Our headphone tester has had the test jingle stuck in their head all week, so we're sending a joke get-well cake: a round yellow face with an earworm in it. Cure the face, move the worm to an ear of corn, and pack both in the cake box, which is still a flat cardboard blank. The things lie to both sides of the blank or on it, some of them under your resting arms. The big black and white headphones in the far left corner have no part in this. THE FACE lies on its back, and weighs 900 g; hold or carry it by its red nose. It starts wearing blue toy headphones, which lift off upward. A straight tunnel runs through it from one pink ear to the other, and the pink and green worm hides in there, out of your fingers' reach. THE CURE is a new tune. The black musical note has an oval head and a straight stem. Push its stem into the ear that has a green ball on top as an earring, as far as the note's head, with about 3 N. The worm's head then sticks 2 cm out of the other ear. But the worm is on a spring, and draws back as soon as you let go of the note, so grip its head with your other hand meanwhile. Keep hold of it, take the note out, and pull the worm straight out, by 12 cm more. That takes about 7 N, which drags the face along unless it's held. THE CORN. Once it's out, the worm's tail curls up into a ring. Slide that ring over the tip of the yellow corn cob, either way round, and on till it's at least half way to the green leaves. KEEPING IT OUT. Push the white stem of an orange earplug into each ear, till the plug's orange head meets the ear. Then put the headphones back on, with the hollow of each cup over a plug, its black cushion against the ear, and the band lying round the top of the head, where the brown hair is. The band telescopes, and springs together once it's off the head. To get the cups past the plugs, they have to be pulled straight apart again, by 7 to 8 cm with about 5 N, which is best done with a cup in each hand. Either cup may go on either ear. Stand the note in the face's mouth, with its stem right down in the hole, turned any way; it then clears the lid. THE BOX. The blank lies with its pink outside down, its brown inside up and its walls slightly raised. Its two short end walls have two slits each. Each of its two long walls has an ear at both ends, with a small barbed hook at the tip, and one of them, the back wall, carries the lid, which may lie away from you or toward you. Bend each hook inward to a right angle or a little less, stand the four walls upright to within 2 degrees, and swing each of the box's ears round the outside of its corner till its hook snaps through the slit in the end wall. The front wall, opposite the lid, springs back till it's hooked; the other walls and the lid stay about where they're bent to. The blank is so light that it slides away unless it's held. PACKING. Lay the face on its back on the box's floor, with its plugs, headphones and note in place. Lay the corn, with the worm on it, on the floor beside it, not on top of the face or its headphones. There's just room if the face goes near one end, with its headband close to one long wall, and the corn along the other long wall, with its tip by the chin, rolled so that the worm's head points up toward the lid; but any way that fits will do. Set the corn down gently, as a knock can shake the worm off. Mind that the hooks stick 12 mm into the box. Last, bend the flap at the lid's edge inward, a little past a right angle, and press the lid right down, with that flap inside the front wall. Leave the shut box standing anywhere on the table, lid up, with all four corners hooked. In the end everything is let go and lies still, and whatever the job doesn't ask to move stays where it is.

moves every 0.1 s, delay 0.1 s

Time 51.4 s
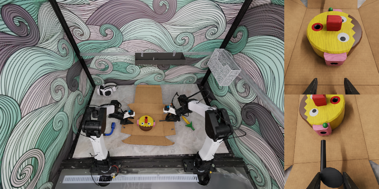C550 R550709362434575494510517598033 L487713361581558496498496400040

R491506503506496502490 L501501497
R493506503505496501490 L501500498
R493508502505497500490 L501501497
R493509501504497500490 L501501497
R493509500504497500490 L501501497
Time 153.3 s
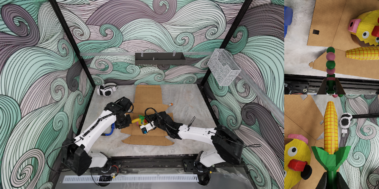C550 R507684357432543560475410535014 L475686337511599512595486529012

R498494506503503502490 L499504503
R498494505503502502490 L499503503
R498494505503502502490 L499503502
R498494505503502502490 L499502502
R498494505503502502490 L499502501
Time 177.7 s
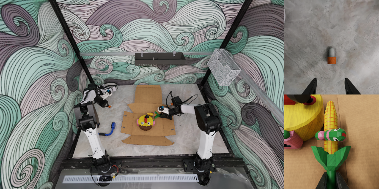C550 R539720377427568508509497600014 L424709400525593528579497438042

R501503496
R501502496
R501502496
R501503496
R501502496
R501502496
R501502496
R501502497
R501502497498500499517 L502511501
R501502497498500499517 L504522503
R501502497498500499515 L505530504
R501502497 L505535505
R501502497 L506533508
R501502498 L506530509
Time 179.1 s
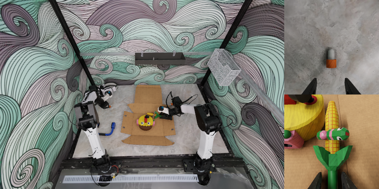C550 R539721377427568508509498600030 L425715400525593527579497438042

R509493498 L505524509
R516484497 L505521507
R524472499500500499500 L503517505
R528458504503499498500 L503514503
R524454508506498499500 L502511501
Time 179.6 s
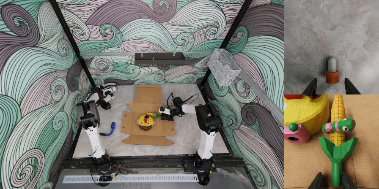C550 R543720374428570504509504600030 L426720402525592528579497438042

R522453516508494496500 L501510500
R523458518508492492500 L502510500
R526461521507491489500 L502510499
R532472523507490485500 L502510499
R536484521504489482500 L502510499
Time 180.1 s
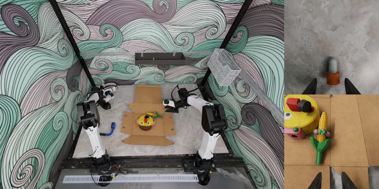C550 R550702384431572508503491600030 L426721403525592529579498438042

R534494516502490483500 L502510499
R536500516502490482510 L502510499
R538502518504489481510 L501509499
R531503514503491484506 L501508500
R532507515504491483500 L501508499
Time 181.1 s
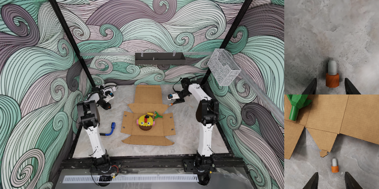C550 R567702402454589507478481596040 L427722403525592529579497438042

R521506509503496490500 L500505500
R520506507502496491500 L500504500
R519504506502497492500 L500504500
R519504508502497492500 L500504500
R519504507502497492500 L500504500
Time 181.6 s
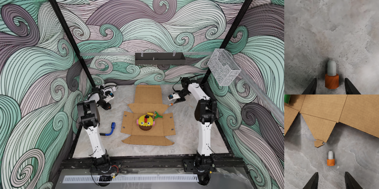C550 R571705406460591508472480594040 L427722402526592528579497438042

R518504507502497493500 L500504500
R518504506501497493500 L500504500
R518503506501498493500 L500504500
R516502504501498493500 L500504500
R514501501500499494500 L499503500
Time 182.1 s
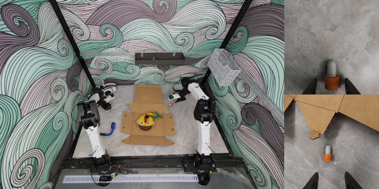C550 R573707409464593509468479592040 L427722403526592528579497438042

R513499500500499495500 L499502499
R512499500500500496500 L499502499
R511499500500500496500 L499502499
R511499500500500496500 L499502499
R511499500500500496500 L499502499
R511499500500500496500 L499502499
R511499500500500496500 L499502499
R511499500500500496500 L499502499
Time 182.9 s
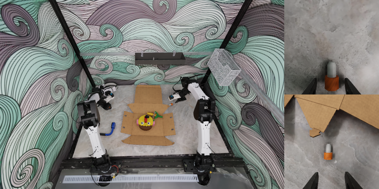C550 R574708409465593509467479592040 L427723403526592528579497439042

R510499500500500497500 L499502499
R507499500 L499502499
R504500500 L499502499
L499502499
L499502499
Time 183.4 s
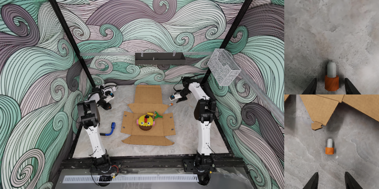C550 R576707409468594509467480592040 L427723403526592528579497439042

L499502499
L499502499
L499502499
L499502499
L499502499
L499502499
R496510500500504500500 L499502499
R492520500500508500500 L499502499
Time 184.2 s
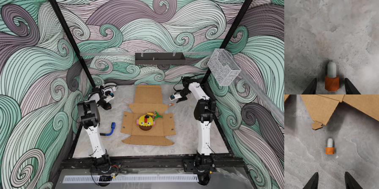C550 R576707409468594509467480592040 L427723403525592528579497439042

R492520499500508500500 L499502499
R492515503502509500500 L499502499
R489505509506508500500 L499502499
R487503508506507500500
R488500507505505500500
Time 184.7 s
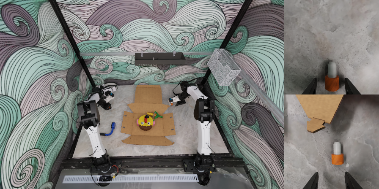C550 R576719407469595507475485596040 L427723403525593528579497439042

R489495508506503501500
R491495507505502501500
R492497504504502501500
R491498503503501501500
R490501502
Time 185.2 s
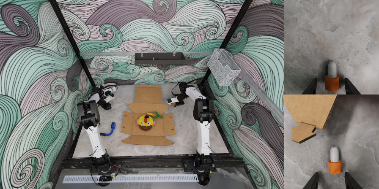C550 R575722409470595509477483596040 L427723403525593528579497439042

R490501502
R490501502
R490501502
R490501502
R490501502
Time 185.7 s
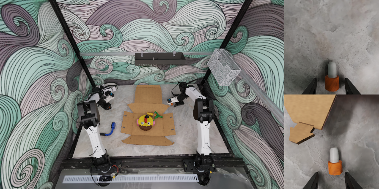C550 R575722409470595510478483596040 L427723403525593528579497439042

R491501501
R493501499
R495502498
R496502497
R496502497
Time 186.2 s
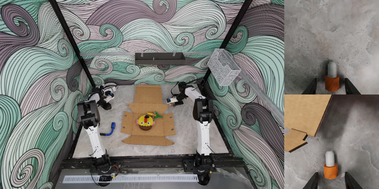C550 R573722410470594512478481596040 L427723403525593528579497439042

R496502497
R496502497
R496502497
R497502497
R497502497
R498502497
R498502497
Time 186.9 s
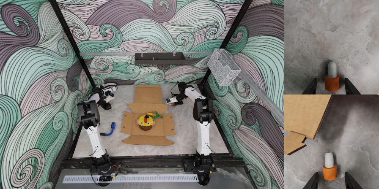C550 R573722410469594513478480595040 L427723403525593528579497439042

R499502496
R499502496
R497502497 L500501499500500500460
R496503497 L500501499500500500460
R496503497498500500460 L502501496498500498480
R497503497498500500460 L503501495498500498483
R500502498499501500481 L503501495498500498483
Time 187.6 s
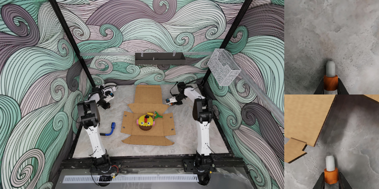C550 R571722410469594513477480595019 L426723404523593530579500439018

R504501499499502500482 L503501495498500498483
R505502499499502500482 L503501495498500498490
R505501499 L503501495498500498490
R505501499 L503501495498500498490
R506501499 L503498495498500498490
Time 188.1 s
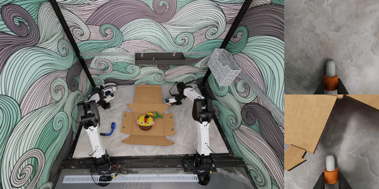C550 R570722410469594513477480595019 L426723404523593530579500439018

R505501499 L503496495498500498490
R506501499 L503485495498500498490
R506501499 L503475495498500498490
R505497499 L508461491498503497490
R505493499 L512448490500505497490
R506493499 L512448496503505497490
R506482499 L525439489506512496490
R505470500 L538431482509518494490
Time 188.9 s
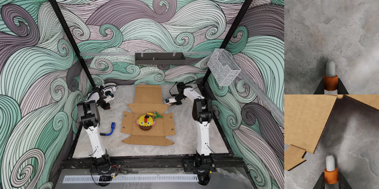C550 R570722410469594513478480595019 L427721399525595521578493438018

R505470501 L535435485510516494490
R503464498500502500490 L538443482509518493490
R500463492 L538454479508518492490
R499460489499503501490 L540461475506519491490
R493452483500504502490 L544462473507520491490
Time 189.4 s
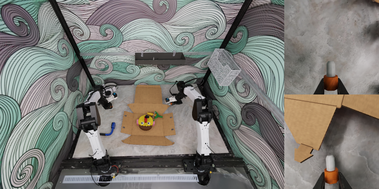C550 R570719408469595509478484596019 L437710392530593519566493425018

R489448476500506503490 L545461475509521490490
R486452470499507504490 L543463476509520490490
R483459465497508504490 L543466477509520490490
R482466464496508505490 L542468477509520490490
R483470466496509506490 L541469477509518490490
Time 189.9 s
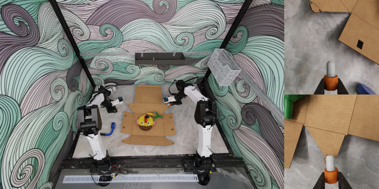C550 R564707398468594508483486598019 L450708381539592511548491413018

R482473467497509506490 L540469478509518489490
R480476467498510507490 L539470480509517489490
R480478469498510507490 L537471482509517489490
R478482469498510507490 L538475481509517489490
R478485471499510507490 L539478481509517489490
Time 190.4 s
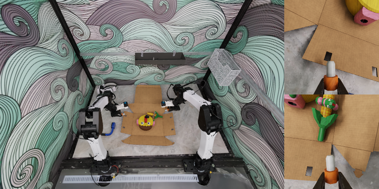C550 R556704381466594503492494599019 L462708371545589503529489405018

R483487479500508507490 L532478486509514489490
R483490481500508507490 L532481487509514489490
R482493482500509507490 L533483487510514489490
R481497476499509507490 L536488484509515489490
R479498476500509508490 L537490485509514488490
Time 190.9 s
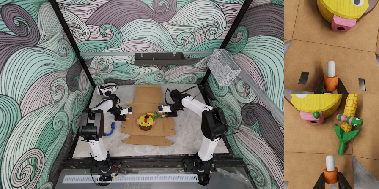C550 R549707368463593500500500600019 L471712362548588496512489401018

R480499482501509508490 L532493492509511489490
R481500488502508508490 L527494498509508489490
R485495498503506507490 L521488504509505490490
R488496504503505506490 L518490507508504490490
R490497507504504506490 L517492506506503490490
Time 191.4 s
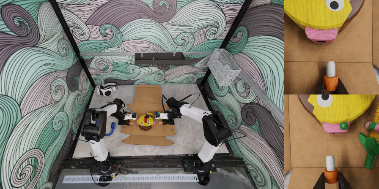C550 R543713357460592499507504600019 L478718357550587493502491400018

R492499506503503505490 L516496504505502491490
R493497505503502505490 L514495503504502492490
R493496507503502504490 L512493503502502493490
R494498507502501504490 L510491502501502494490
R495500507502501504490 L508490501501501495490
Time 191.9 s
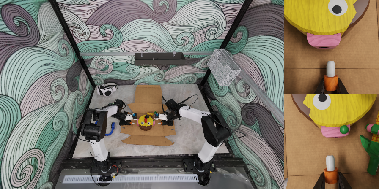C550 R542716357458591502509502600019 L481720358553585496500495400018

R496502507502501503490 L508489501501501495490
R496504506501501503490 L507489501501501496490
R496505506 L507489501501501496490
R496502505 L507489501501501496490
R497499505 L507489501501501496490
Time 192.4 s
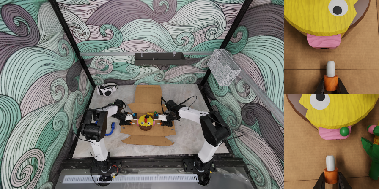C550 R541718357458591503510501600019 L481720358553585496500495400018

R497497505 L507489501501501496490
R498497505 L507489501501501496490
R498497505 L506490501501501496490
R498497504 L505490502501501496490
R498497504 L505490502501501496490
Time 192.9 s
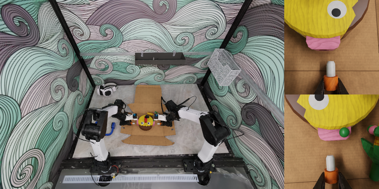C550 R541718357457590504510501600019 L481720358554584496499495400018

R498497504 L504490503502501497490
R498497504 L504491504502500497490
R499497504 L504491504502500497490
R499497504 L503491503502501497490
R499497504 L503491503502501497490
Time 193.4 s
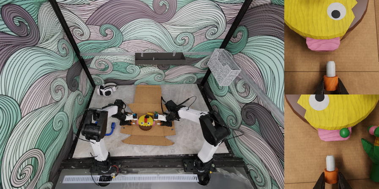C550 R540718357457590503510501600019 L482719358554584496499495400018

R499497505 L503491503502501497490
R499497505 L503491503502500497490
R500497505 L503491504502500497490
R499496505 L503491503502500497490
R499496505 L503491503502501498490
R500496505 L503491503
R499496505 L503491503
R497497506 L504493505502500496490
R494498507 L506495506503500495490
R493498508 L506497506503499494490
R490498508502500503490 L506499506503499494490
R489496510503500503490 L506502506503499493490
